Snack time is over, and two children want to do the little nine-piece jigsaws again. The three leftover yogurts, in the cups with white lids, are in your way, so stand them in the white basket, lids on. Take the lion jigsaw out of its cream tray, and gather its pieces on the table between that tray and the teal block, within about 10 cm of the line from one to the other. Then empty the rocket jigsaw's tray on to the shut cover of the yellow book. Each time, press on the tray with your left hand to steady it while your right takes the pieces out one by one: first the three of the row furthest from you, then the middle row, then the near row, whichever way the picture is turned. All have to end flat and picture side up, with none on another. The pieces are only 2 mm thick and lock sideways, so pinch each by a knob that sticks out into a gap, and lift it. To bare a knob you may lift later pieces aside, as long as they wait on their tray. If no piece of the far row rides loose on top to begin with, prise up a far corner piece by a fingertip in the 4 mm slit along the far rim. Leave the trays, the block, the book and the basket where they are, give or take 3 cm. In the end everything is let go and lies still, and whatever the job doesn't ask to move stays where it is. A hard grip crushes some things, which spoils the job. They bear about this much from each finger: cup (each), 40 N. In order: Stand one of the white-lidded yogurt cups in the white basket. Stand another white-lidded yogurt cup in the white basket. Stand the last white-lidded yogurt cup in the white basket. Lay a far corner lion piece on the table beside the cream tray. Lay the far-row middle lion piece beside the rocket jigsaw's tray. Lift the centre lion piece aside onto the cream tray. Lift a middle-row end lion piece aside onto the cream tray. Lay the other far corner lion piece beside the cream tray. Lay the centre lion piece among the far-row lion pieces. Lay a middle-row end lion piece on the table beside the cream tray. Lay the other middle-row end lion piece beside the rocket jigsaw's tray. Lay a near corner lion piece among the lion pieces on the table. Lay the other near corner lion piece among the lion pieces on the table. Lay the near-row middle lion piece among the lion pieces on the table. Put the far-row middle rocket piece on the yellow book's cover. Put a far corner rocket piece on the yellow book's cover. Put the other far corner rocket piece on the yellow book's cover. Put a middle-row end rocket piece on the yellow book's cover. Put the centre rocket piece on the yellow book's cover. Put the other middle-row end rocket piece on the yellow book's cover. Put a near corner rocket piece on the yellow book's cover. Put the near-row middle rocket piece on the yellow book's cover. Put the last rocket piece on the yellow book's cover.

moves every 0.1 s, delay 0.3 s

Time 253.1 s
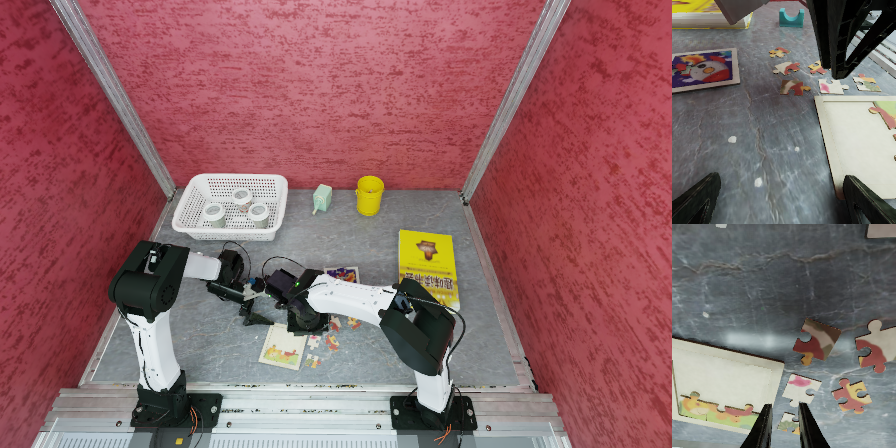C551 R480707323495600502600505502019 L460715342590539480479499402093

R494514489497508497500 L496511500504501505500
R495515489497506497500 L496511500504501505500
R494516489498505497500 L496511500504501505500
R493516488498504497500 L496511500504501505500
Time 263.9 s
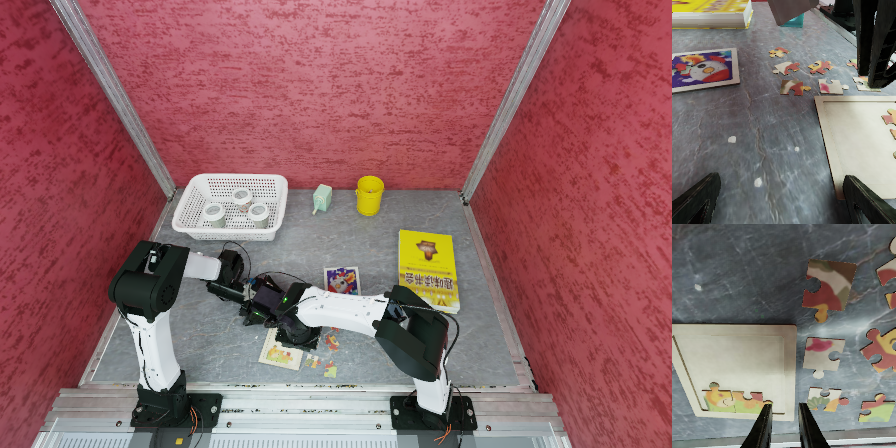C551 R476707316496600501598504483019 L460715342590539480479498402093

R484511499498498497500 L497511500504501505500
R487512496498498497500 L496511500504501505500
R488514494498498497500 L496511500504501505500
R489516493498498497500 L496511500504501505500
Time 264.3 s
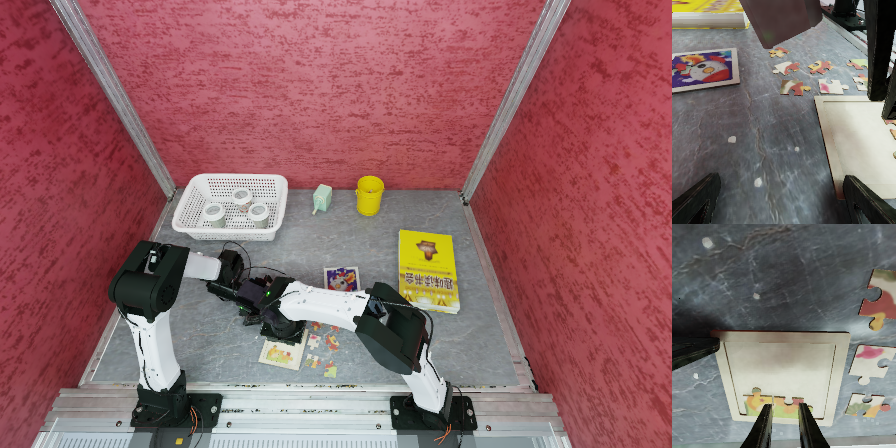C551 R466707320495600501598505483019 L460715342590539480479498402093

R490516493498499497500 L497511500504501505500
R491516494498499497500 L496511500504501505500
R491515494498499497500 L496511500504501505500
R491515495498499497500 L496511500504501505500
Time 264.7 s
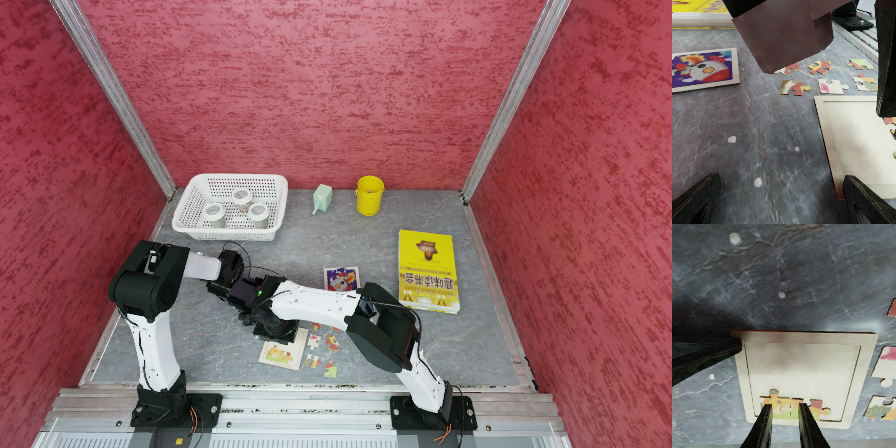C551 R463709319495600501599505483019 L460715342590539480479498402093

R492515494498499497500 L497511500504501505500
R495514494498499497500 L496511500504501505500
R498513493498498497500 L496511500504501505500
R499513493498498498500 L496511500504501505500
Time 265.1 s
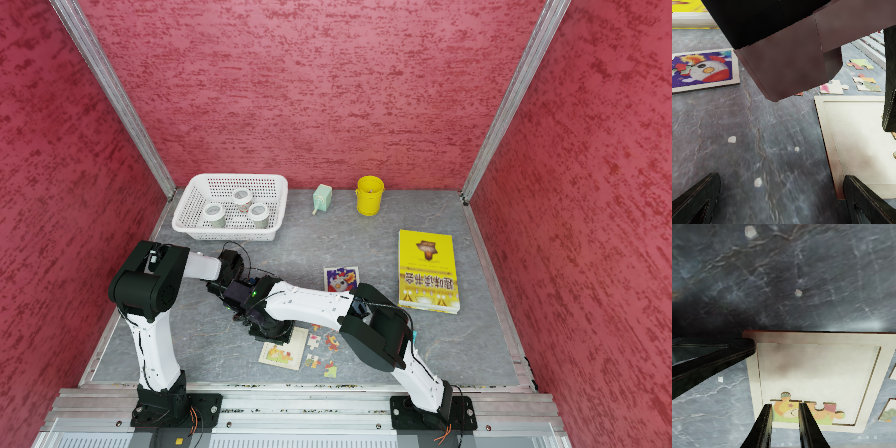C551 R460709320495600501598505483019 L460715342590539480479498402093

R500513494499498498500 L497511500504501505500
R499512494499498498500 L497511500504501505500
R499512493498498498500 L496511500504501505500
R500512494499499498500 L496511500504501505500
R500510496 L496511500504501505500
R500506499 L496511500504501505500
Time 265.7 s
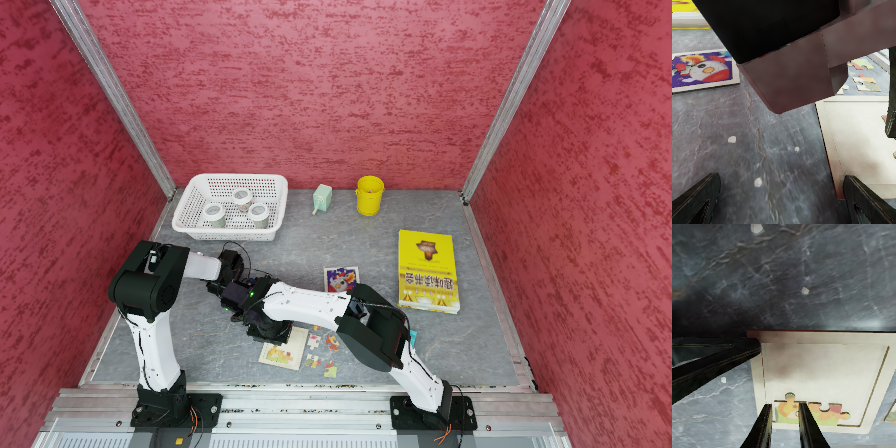C551 R459710319496600501599504484019 L460715342590539480479498402093

R500503500 L496511500504501505500
R501502500 L496511500504501505500
R501502500 L497511500504501505500
L497511500504501505500
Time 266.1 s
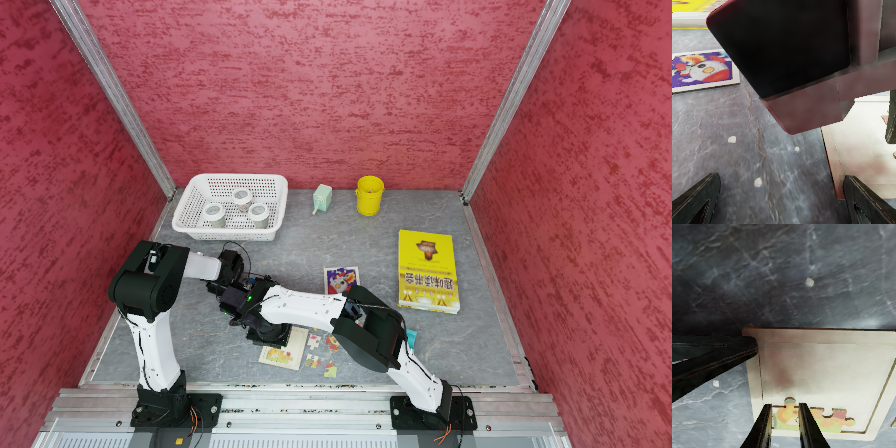C551 R459712318497600500599503484019 L460715342590539480479498402093

L496511500504501505500
L496511500504501505500
L496511500504501505500
R501505498499500498500 L496511500504501505500
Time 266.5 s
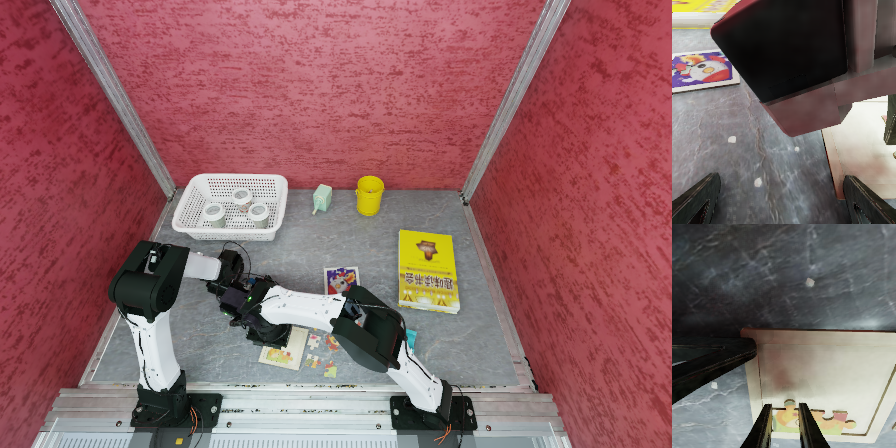C551 R459713318497600500599503484019 L460715342590539480479498402093

R502509496498500497500 L496511500504501505500
R502511496498499497500 L496511500504501505500
R502509496499499497500 L497511500504501505500
R501505497 L497511500504501505500
R501505497 L497511500504501505500
R501505496 L496511500504501505500
R501505497 L496511500504501505500
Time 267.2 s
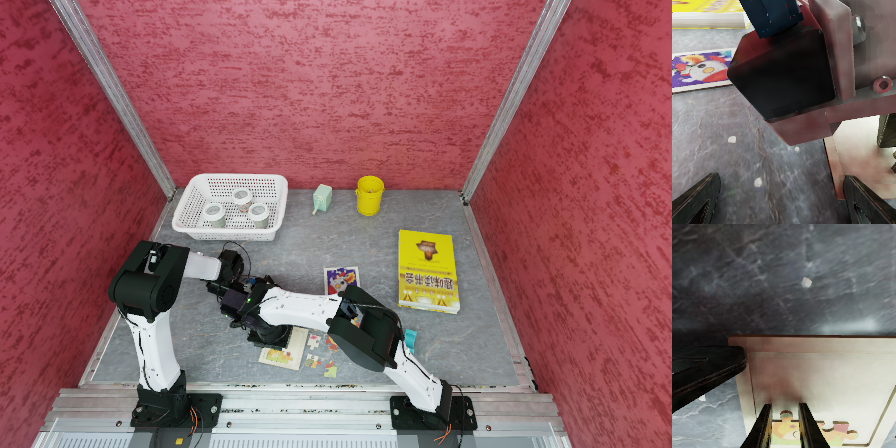C551 R460715318500600499599500484019 L460715342590539480479498402093

R501505497 L496511500504501505500
R501505497 L496511500504501505500
R501505497499500499495 L496511500504501505500
R501504497498500499495 L496511500504501505500
R502504497498500498492 L496511500504501505500
R503504497498500498493 L496511500504501505500
R504504496498500498495 L497511500504501505500
R506503496498500498495 L497511500504501505500
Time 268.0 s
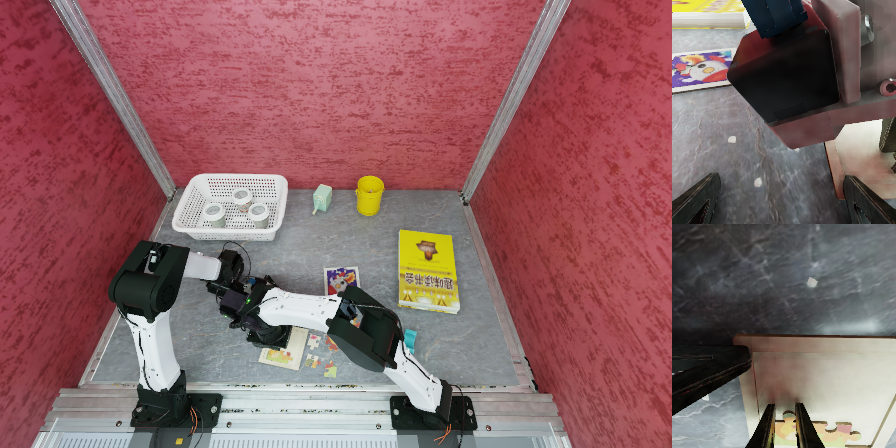C551 R459715318499600500599501484011 L460715342590539480479498402093

R506503496498500498495 L496511500504501505500
R506503496498500498495 L496511500504501505500
R505500496498500498505 L496511500504501505500
R505497496498500498500 L496511500504501505500
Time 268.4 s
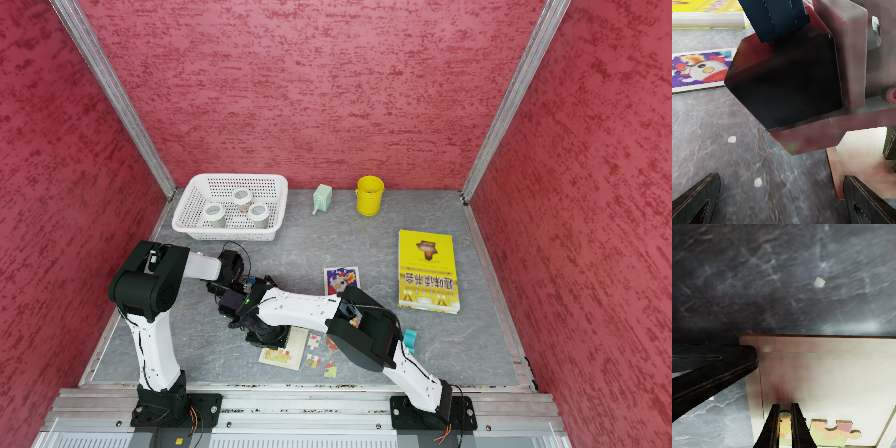C551 R458715318498600500599502485007 L460715342590539480479498402093

R505489497498500498500 L496511500504501505500
R505482497 L496511500504501505500
R505482497 L497511500504501505500
R505483497 L497511500504501505500
R502483497 L496511500504501505500
R500483498 L496511500504501505500
R499484498 L496511500504501505500
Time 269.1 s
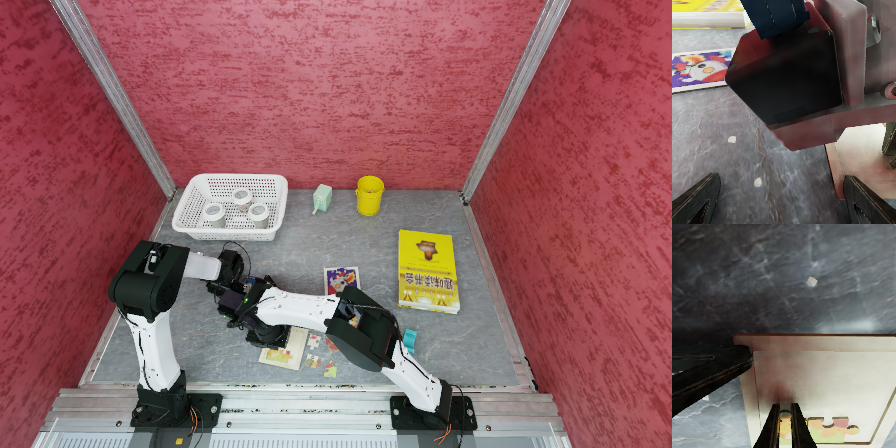C551 R459715318502600499599498484007 L460715342590539480479498402093

R498484499 L496511500504501505500
R497485499 L496511500504501505500
R497486500 L496511500504501505500
R495488504502500503500 L497511500504501505500
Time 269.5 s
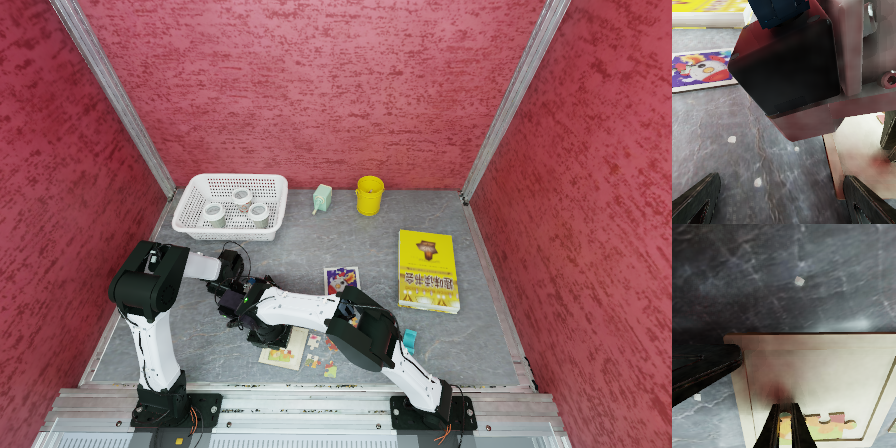C551 R460714317503600498599496484007 L460715342590539480479498402093

R496489505502500503500 L497511500504501505500
R496490505502500503500 L496511500504501505500
R498493504502500503500 L496511500504501505500
R499496503 L496511500504501505500
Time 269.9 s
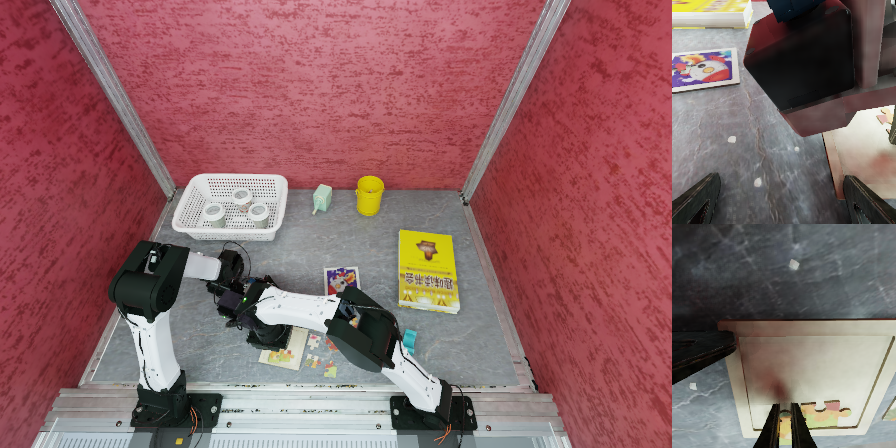C551 R460713316503600497599496485007 L460715342590539480479498402093

R499499503 L497511500504501505500
R500503503 L496511500504501505500
R500505502 L496511500504501505500
R501504502 L496511500504501505500
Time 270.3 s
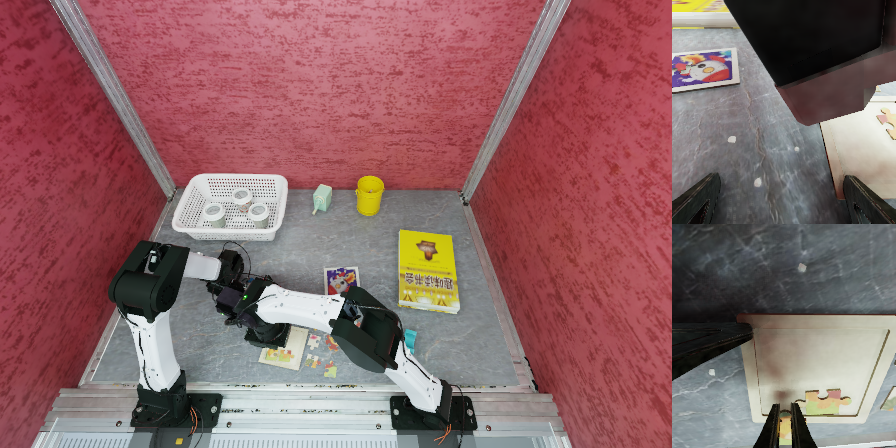C551 R459710316500600498599499485007 L460715342590539480479498402093

R501505502 L496511500504501505500
R502504501 L496511500504501505500
R502504501 L496511500504501505500
R502503500 L497511500504501505500
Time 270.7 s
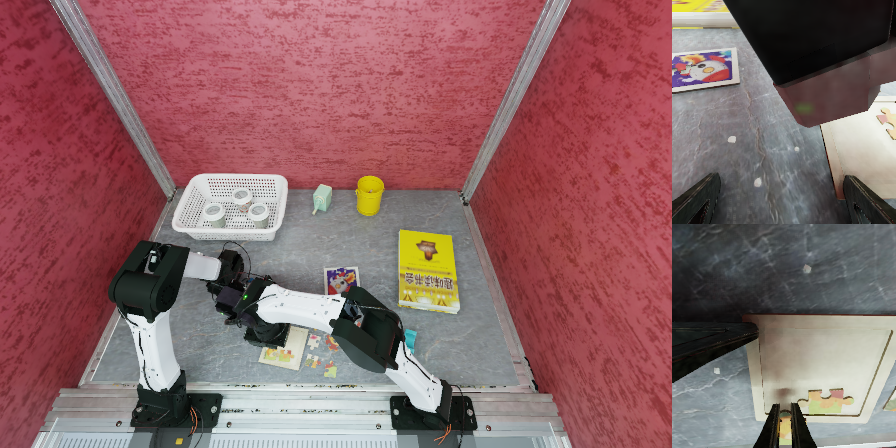C551 R459710317500600498599500485007 L460715342590539480479498402093

R502503500 L497511500504501505500
R501502500 L497511500504501505500
L496511500504501505500
L496511500504501505500
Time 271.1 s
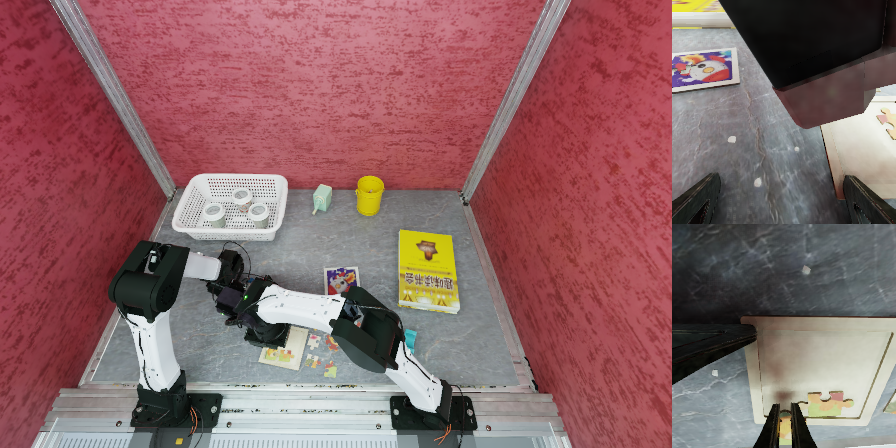C551 R459710317500600498599500485007 L460715342590539480479498402093

L496511500504501505500
L496511500504501505500
L496511500504501505500
R515501503500493499500 L496511500504501505500
R530501506500487499500 L496511500504501505500
R529499505500487500500 L497511500504501505500
R528489511501484503500 L497511500504501505500
R526486513502481506500 L496511500504501505500
R523489509502483505500 L496511500504501505500
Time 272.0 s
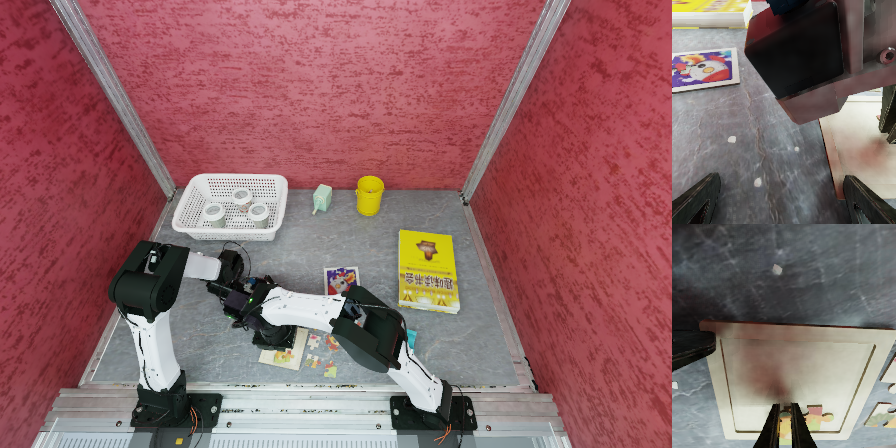C551 R468714316506600496600493493007 L460715342590539480479498402093

R526490510502482504500 L496511500504501505500
R527491511502480504500 L496511500504501505500
R523493509501483504500 L496511500504501505500
R526492511501482504500 L496511500504501505500
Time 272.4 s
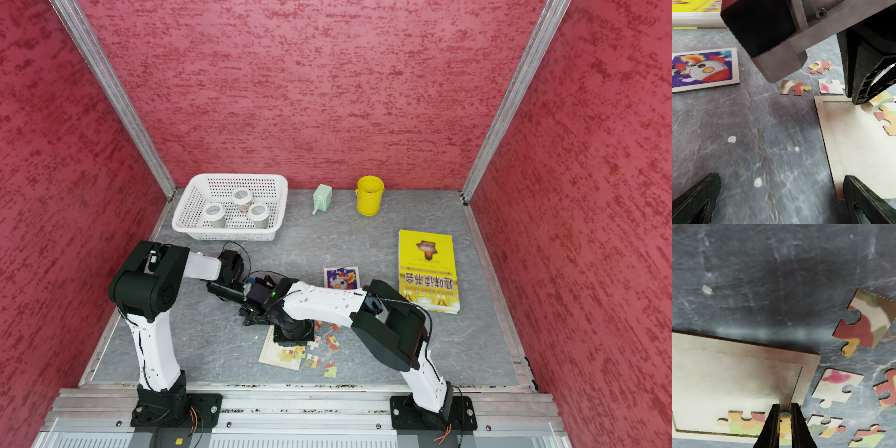C551 R477713319505600497600496508007 L460715342590539480479498402093

R528492511502479504500 L497511500504501505500
R524493508501482504500 L497511500504501505500
R526492509501481504500 L496511500504501505500
R528493511502479504500 L496511500504501505500
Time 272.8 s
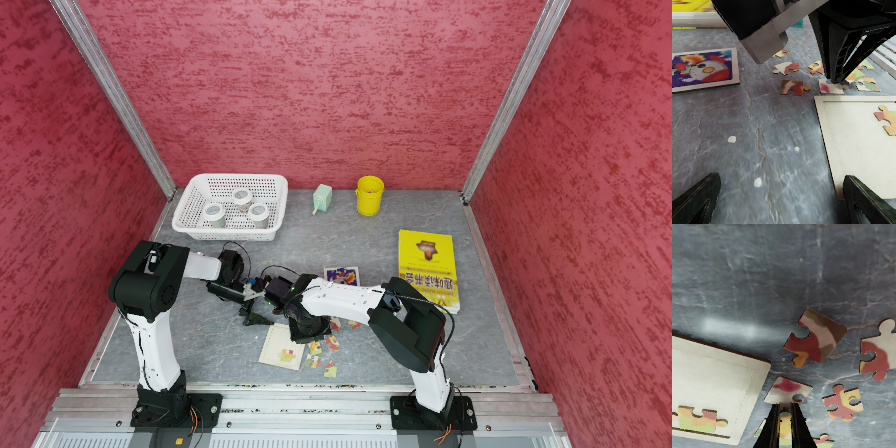C551 R488712321505600497597496525007 L460715342590539480479498402093

R524494508501482503500 L496511500504501505500
R524497508501482503500 L496511500504501505500
R521500508501482503500 L496511500504501505500
R523502506501483503500 L496511500504501505500
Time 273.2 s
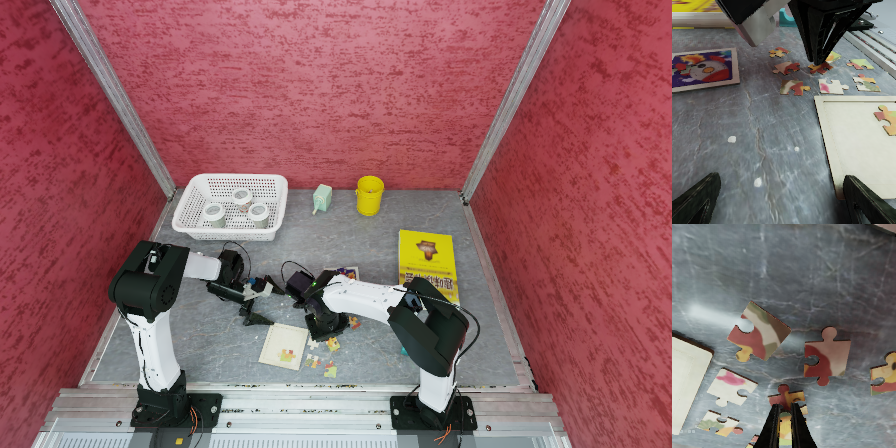C551 R499712324505600497592497540007 L460715342590539480479498402093

R515505506501487503500 L497511500504501505500
R504507506502491504500 L497511500504501505500
R498508504502494504500 L496511500504501505500
R496505504502496504500 L496511500504501505500
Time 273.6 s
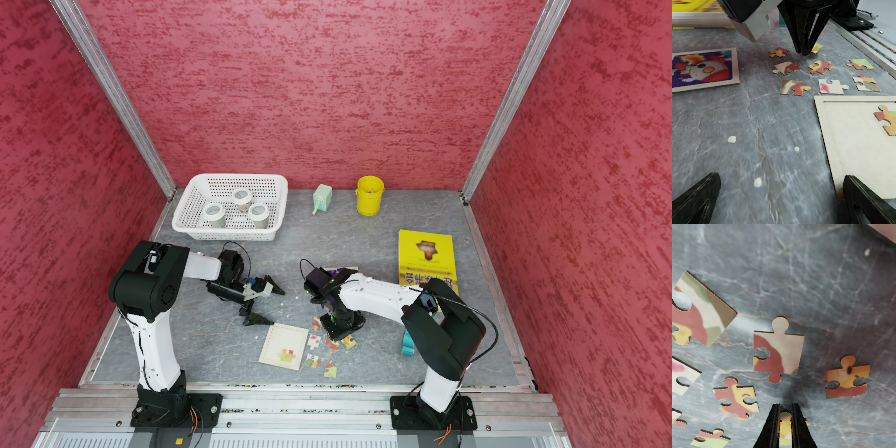C551 R508714325505600496585497553007 L460715342590539480479498402093

R496501504501498503500 L496511500504501505500
R496500503501499503500 L497511500504501505500
R497500503 L496511500504501505500
R497500502501501502514 L496511500504501505500
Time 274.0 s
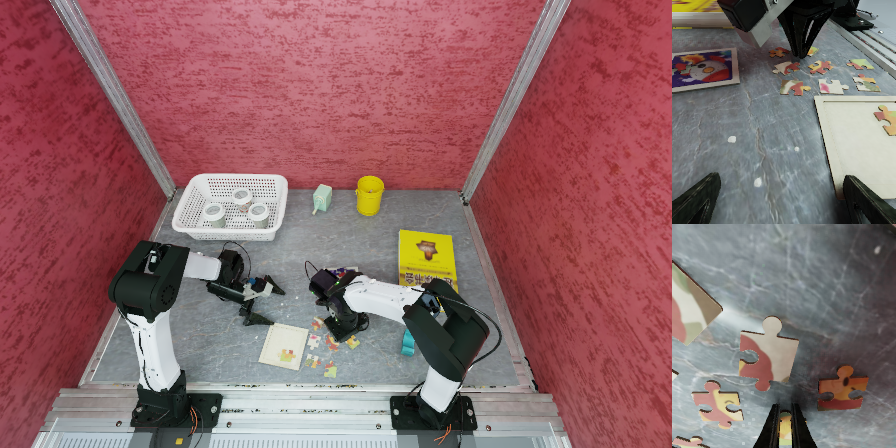C551 R508716325504600497582498558007 L460715342590539480479498402093

R497500502501501502511 L496511500504501505500
R497500502500501502507 L497511500504501505500
R497500500 L496511500504501505500
R497500500 L496511500504501505500
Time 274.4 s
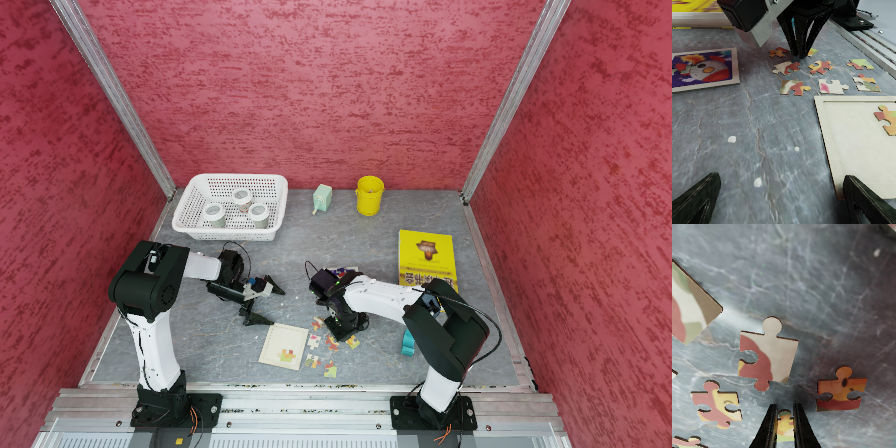C551 R508716326504600498581497558019 L460715342590539480479498402093

R497500500 L496511500504501505500
R498497500 L497511500504501505500
R498494501 L496511500504501505500
R499488500 L496511500504501505500
R500482499 L496511500504501505500
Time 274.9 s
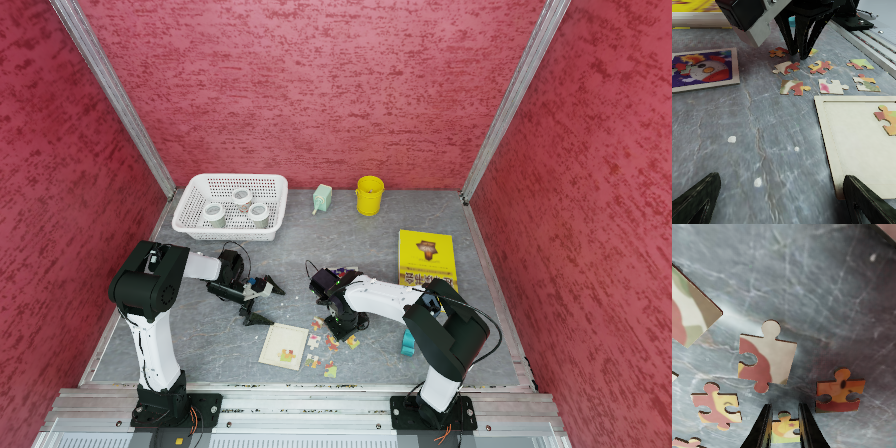C551 R508716326503600499582498558018 L460715342590539480479498402093

R500482499 L497511500504501505500
R500484499 L496511500504501505500
R501488498 L496511500504501505500
R502490498 L496511500504501505500
